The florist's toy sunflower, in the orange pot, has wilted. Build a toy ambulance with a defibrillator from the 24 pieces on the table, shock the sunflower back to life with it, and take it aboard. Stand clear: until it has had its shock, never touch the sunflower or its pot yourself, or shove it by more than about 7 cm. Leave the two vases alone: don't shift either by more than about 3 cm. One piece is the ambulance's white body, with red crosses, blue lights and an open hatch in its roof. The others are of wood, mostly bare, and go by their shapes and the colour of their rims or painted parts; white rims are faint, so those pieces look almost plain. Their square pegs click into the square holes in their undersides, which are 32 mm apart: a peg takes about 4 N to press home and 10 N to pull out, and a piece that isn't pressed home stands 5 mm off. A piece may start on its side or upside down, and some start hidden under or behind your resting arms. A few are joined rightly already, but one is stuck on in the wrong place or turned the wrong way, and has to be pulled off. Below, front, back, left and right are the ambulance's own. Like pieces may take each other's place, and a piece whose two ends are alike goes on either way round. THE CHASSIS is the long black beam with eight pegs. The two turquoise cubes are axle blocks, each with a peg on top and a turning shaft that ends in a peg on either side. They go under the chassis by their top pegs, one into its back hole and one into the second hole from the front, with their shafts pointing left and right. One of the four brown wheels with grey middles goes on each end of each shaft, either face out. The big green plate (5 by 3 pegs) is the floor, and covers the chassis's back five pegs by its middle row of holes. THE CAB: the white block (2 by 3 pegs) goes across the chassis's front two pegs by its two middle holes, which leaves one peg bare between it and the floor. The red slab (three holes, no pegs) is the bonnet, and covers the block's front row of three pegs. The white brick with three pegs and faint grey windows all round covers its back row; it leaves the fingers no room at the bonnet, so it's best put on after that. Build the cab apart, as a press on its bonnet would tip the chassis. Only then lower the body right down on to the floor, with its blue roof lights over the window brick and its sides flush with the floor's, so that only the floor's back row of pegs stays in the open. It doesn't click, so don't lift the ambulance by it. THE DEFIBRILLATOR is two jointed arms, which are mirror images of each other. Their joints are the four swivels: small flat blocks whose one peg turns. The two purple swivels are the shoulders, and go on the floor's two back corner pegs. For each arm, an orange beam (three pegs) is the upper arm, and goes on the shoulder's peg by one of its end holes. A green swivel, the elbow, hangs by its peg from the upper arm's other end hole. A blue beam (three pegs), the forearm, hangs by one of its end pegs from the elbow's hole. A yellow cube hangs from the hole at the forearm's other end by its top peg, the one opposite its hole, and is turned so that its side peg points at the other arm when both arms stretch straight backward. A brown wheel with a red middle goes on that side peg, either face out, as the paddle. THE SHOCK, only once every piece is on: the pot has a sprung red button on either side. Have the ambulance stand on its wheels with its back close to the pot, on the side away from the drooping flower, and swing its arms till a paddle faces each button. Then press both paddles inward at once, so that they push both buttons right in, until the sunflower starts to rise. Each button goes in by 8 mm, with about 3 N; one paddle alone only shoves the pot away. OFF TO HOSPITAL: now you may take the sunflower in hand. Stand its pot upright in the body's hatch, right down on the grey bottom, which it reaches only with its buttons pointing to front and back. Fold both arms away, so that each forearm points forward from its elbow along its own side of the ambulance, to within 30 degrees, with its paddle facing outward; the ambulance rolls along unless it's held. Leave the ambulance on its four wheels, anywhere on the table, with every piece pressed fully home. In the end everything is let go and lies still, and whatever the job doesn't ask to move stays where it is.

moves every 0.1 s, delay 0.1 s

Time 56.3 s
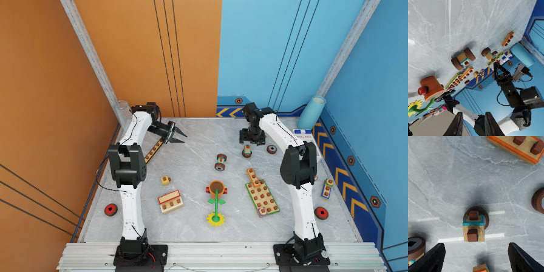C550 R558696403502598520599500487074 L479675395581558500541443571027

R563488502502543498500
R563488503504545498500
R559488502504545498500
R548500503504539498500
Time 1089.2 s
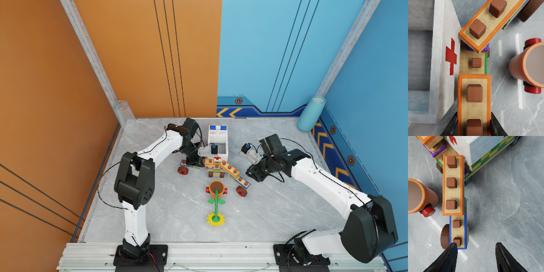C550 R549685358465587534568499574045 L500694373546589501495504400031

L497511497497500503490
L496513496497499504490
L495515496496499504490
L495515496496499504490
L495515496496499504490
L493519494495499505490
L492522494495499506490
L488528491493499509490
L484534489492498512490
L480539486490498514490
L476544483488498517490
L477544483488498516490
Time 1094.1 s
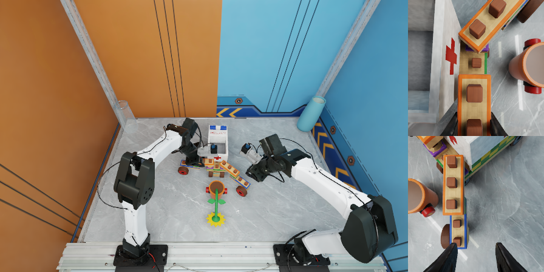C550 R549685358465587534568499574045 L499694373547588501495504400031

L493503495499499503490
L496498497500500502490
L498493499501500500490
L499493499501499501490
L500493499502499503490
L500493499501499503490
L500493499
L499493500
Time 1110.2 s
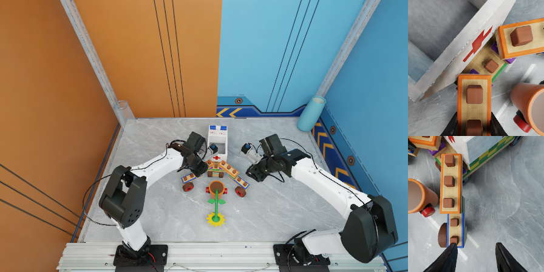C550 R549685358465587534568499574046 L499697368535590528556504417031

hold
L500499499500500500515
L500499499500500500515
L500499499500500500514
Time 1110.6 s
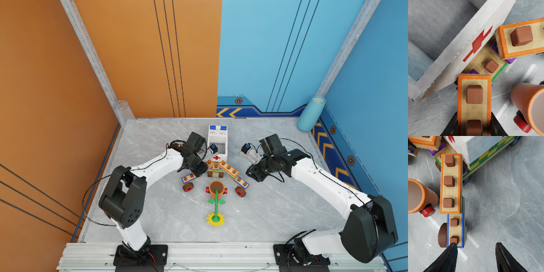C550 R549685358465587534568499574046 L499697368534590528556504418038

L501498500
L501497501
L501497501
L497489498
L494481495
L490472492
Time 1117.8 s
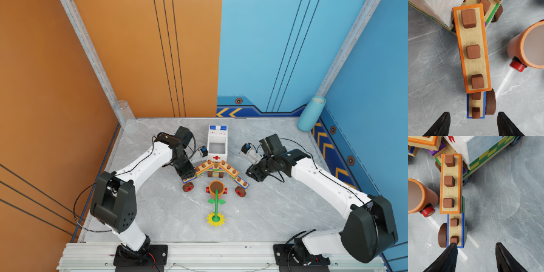C550 R549685358465587534568499574046 L484690360523596513544501410056

L499510496497500502500
L499510496497500502500
L500518496497500502500
L501524497497500502500
L501523498497500502500
L503519501
L504515503
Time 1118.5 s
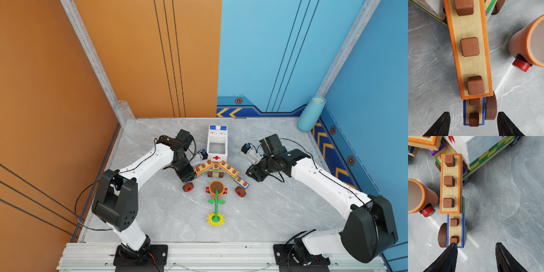C550 R549685358465587534568499574046 L483695359522597510544500410056

L504515501
L503516500
L503515500
L503515500
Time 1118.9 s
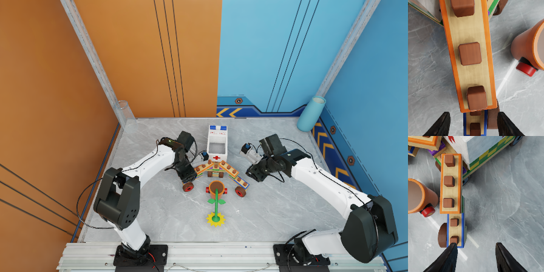C550 R549685358465587534568499574046 L484698360523597511543500410056

L502515500
L501513499
L501509499
L501507499
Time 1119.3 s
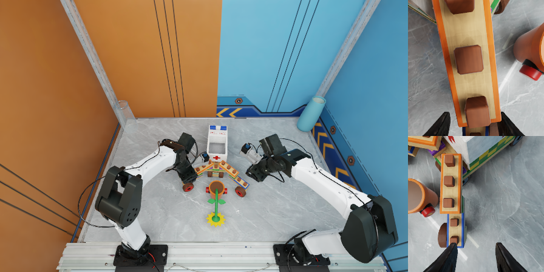C550 R549685358465587534568499574046 L485700360523597511543500410056

L500506499
L500506498
L500506498
L500506498
L500507498
L500506498
L500506498
L499506498
L500506498
L500506498
L500506498
L499506498
L499506498
L499506498
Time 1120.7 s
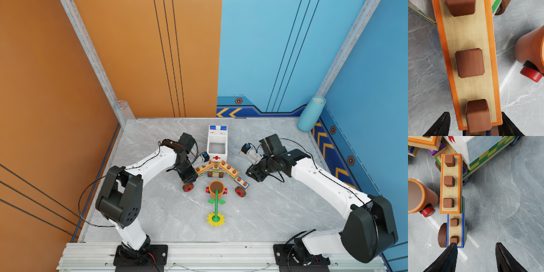C550 R549685358465587534568499574046 L485701360523597511543500410056

L499505498
L499504498
L499505498
L499505498
L499505498
L499505498
L499505498
L499504498
L499502499
hold
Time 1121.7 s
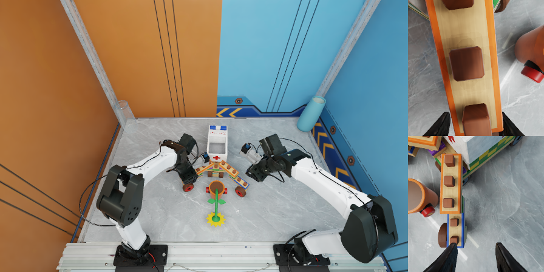C550 R549685358465587534568499574046 L485702360522597510544499410056

hold
hold
L500500500500500501460
L500500500500500501460
L500500500500500500463
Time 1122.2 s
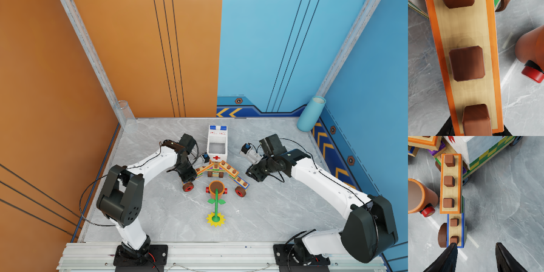C550 R549685358465587534568499574046 L485702360522597510544500410034

L500500500500500500470
L500500500500500500470
L500500500500500500470
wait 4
R494503494495500495510
R488506489490500491510
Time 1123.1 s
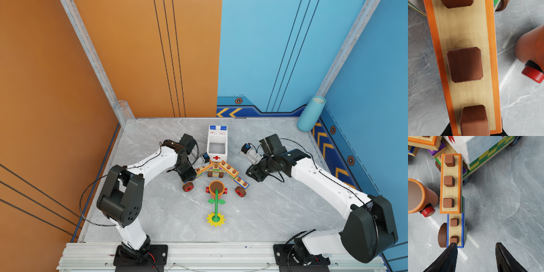C550 R549685358465588534568499573049 L485702360521597510544500410031

R485511487487501488506
R487515487487502488500
R494516487488503488500
R497514489490504489500
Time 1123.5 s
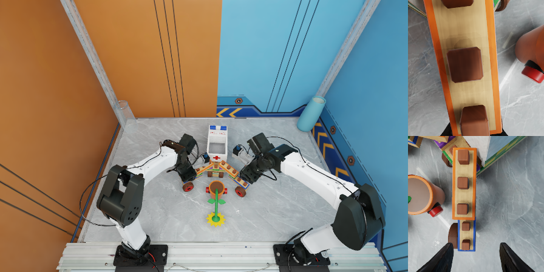C550 R543689355474594522566501575055 L485702360521597510544500410031

R499509492492503492500
R500508494495503494500
R502508496497502496500
R501509498498502497500
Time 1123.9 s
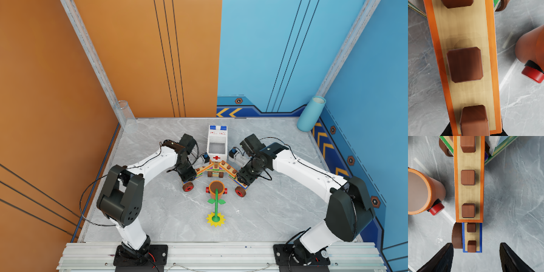C550 R542691354479596518567501574055 L485702360521597510544500410031

R500511498498501497500
R499514499498501497500
R499513499498501497500
R500511498498501498500
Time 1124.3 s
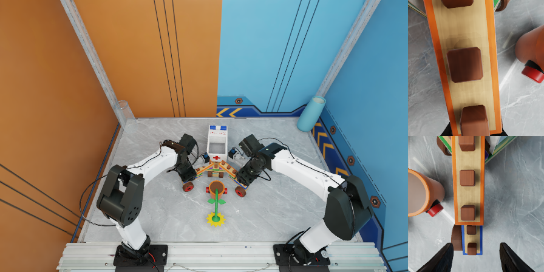C550 R541692354479596518568501574055 L485702360521597510544500410031

R501508497
R502507497
R502507497
R502507496
R502507496
R502507496
R502507497
R502507497
R501506497
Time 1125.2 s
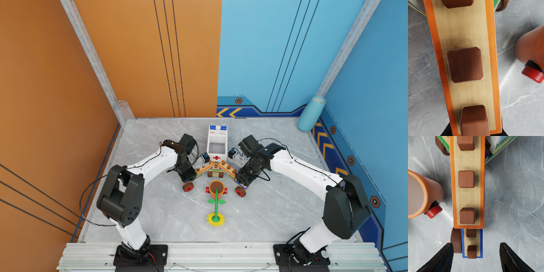C550 R541693354480596518568501574055 L485702360521597510544500410031

R501506497
R501506497
R501506497
R501505498
R501505498
R501505498
R501504498
R501504498
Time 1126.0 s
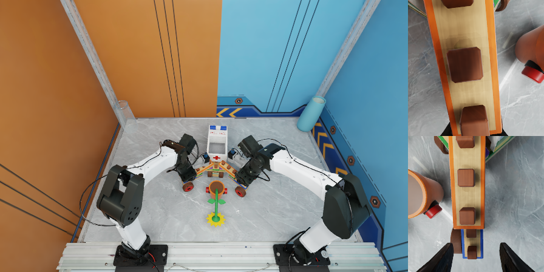C550 R541694354480597517568501573055 L485702360521597510544500410031

R501504498
R501504498
R501503498
R501503498
R501503499
R501503499
R501503499
R497510499
R494515499
R494515499
R495514501
R496511504
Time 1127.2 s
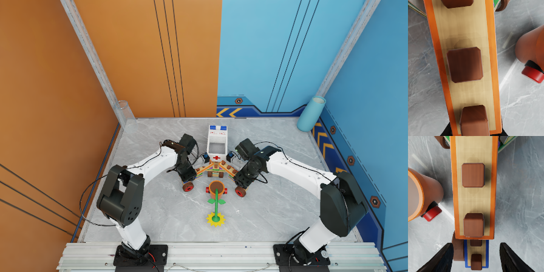C550 R540698353481597515568501574055 L485702360521597510544500410031

R497511504
R497512503
R498508502
R498507502
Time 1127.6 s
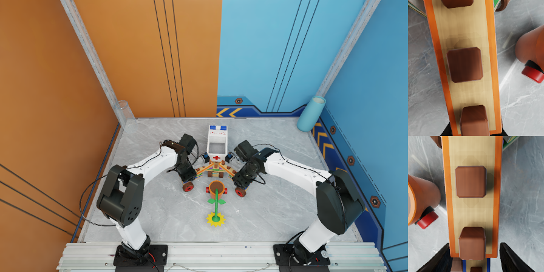C550 R539702354481597516568501573055 L485702360521597510544500410031

R498508502
R499510502
R499509501
R500505501
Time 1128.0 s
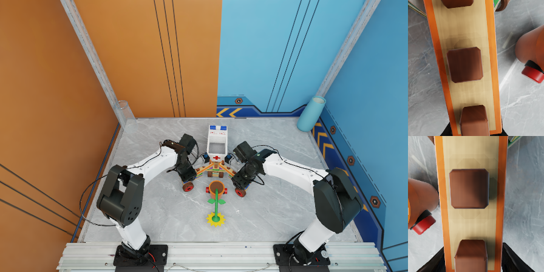C550 R538704354481597516568501573055 L485702360521597510544500410031

R500502501
hold
hold
hold
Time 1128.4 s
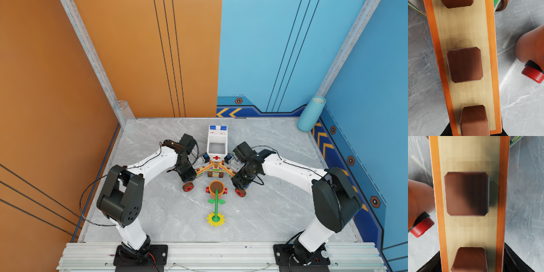C550 R538704355481597516568501573055 L485702360521597510544500410031

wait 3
R500501499500500499460
R500501499500500500460
R500500499500500500463
R500500499500500500470
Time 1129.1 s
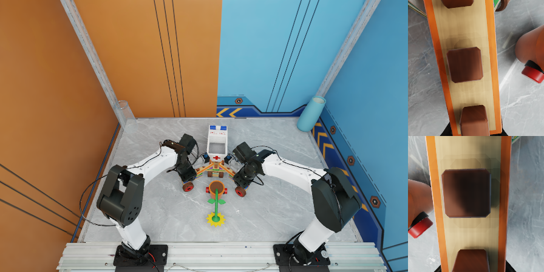C550 R538704355482597517568500573031 L485702360521597510544500410031

R500500499500500500470
R500500499500500500470
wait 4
R499500499500504500490 L501500498500495500490
R499500499500507500490 L502499497500490500490
R499500499500511500490 L503500495500485500490
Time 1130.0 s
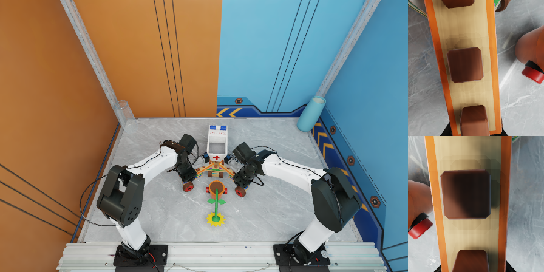C550 R538705355482597517569500572031 L485702359521597510545499411031

R499500499500513500490 L503499494501482500490
R500500498499515499490 L503498493501479500490
R501499497499517499490 L502498493500477501490
R501499498499518499490 L501498494500474501490
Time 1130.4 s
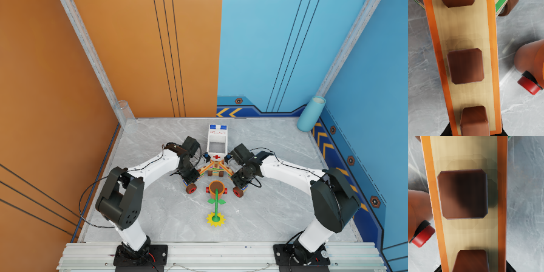C550 R537705354484597520577500564031 L487702358520597513558499419031

R501499498499519499490 L501499495501473501490
R501499498499519499490 L501499495501472500490
R501499499499519499490 L501499495501472500490
R501499499499519499490 L501498497501472500490
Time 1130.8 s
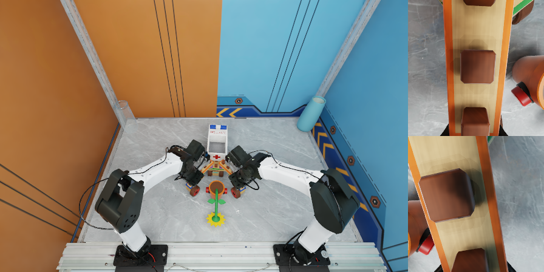C550 R535705353487597522587501549031 L490702355515597517577499437031

R501499500498520499490 L501499497501473500490
R502499500498519499490 L501499498501474500490
R502499501498518498490 L501499498501475501490
R502499501498517498490 L501499498501477501490
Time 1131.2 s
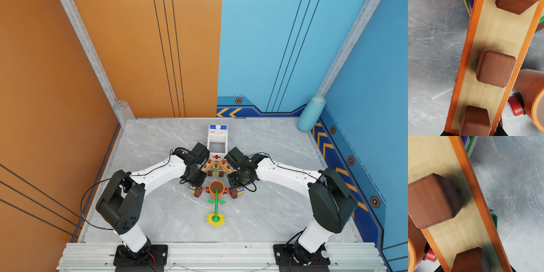C550 R534705353489597524594502535031 L491702354511597521589500454031

R502499500498516498490 L501499499501478501490
R502499500499511498490 L499499500500484501490
R503499501499507498490 L496499501500489501490
R504499501499504498490 L495498501499493502490
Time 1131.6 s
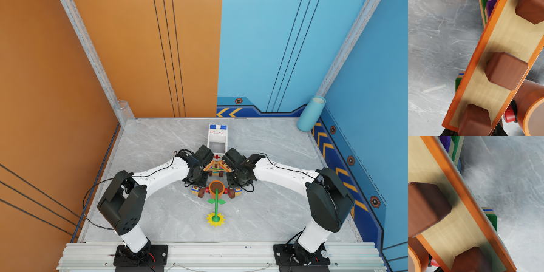C550 R534705353492597525597502523031 L493702354508597524596499470031

R504499501499503497490 L495498501500496502490
R504499501499502497490 L495498501500497503490
R504499501499502497490 L496498501500498503490
R504499501498501498490 L496498501500498503490
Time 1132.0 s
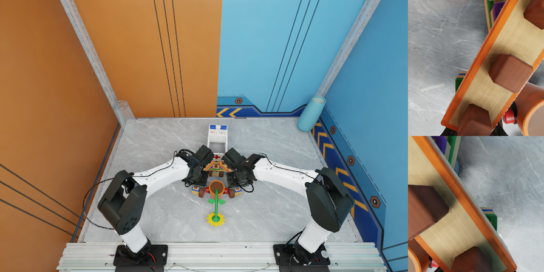C550 R534705353493597525598502521031 L493702354508597524596499473031

R504499500498501498490 L496498501500498502490
R504499500498501498490 L496498500
R504499500498501498490 L496498500
R504499500498501498490 L496498500
R504499500498501498490 L496498500
R503499500 L496498500
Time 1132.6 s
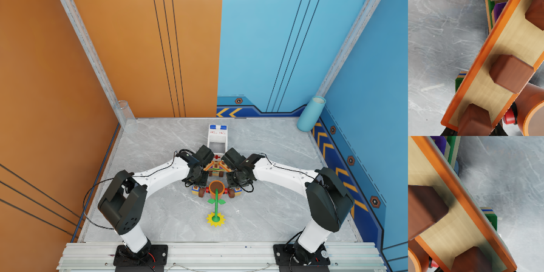C550 R534705353493597525598502521031 L493702354507597524596499473031

R502500500 L496498500
L496499500
L497499500
L498499500
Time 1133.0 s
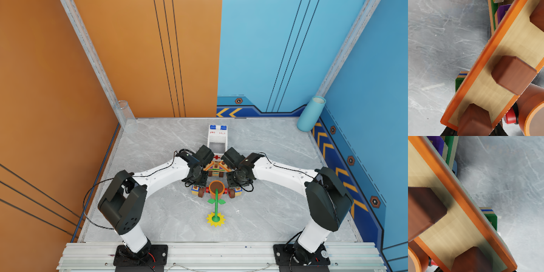C550 R534704353494597524598501521031 L492702354506597524596500474031

hold
hold
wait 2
R500500501501500500514 L500499501500500501514
R500500501501500500508 L500499501500500501509
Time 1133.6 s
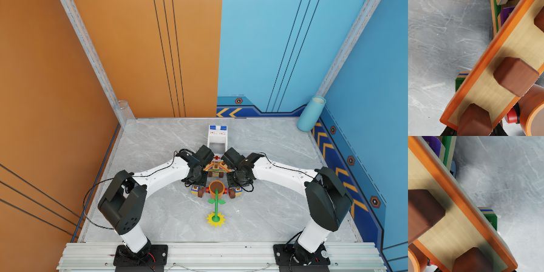C550 R534704352495597523598501521031 L492702354506597524597501474031

R500500501501500500507 L500499501500500500508
L502499502
R500497501 L504498504
R500497501 L505498504
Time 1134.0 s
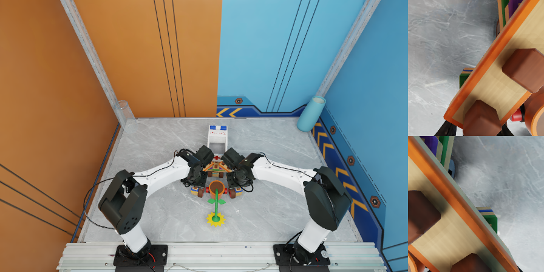C550 R535705352495597523598500520040 L490702353503598522597503474040

R500497501 L505498504
R500490500 L505491502502501498500
R500483498 L505483500502501498500
R501472495 L504472497502501498500
R501462493 L502464495502501497500
R500459493 L501464494502501497500
R500462493 L501467493502500497500
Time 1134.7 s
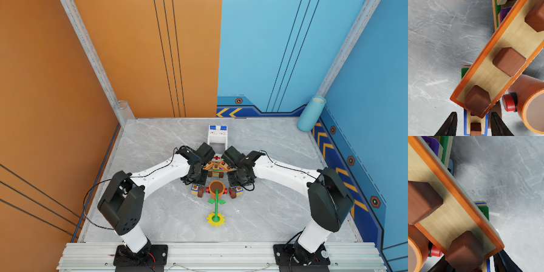C550 R536699351496597523598499520040 L490695352503598522597503474040

R500475494 L501478495
R500485495 L501487496
R499489497 L501492498
R498489499 L503491500502501497500
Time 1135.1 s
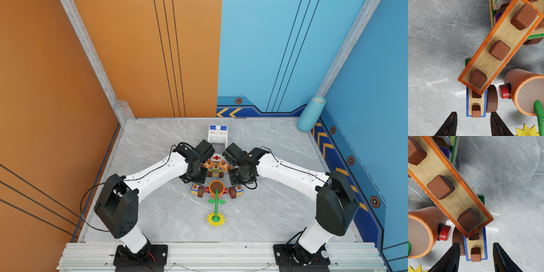C550 R536695350497597522598499519040 L490692351502598521597503475040

R497489500502499502500 L504491501503501497500
R496489501502499502500 L504491501503501496500
R496488501502499502500 L504491502503501496500
R496489501503499503500 L505491502503501496500
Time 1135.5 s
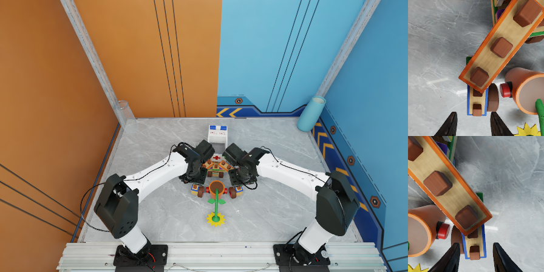C550 R536695350497598521598498519039 L490692351502598520597503475040

R496490501503499502500 L505491502503501496500
R496490501502499502500 L504491502503501496500
R496490501502499502500 L505491502503501496500
R496490501502499503500 L505491502503501496500
R496491501503499503500 L505491502503501496500
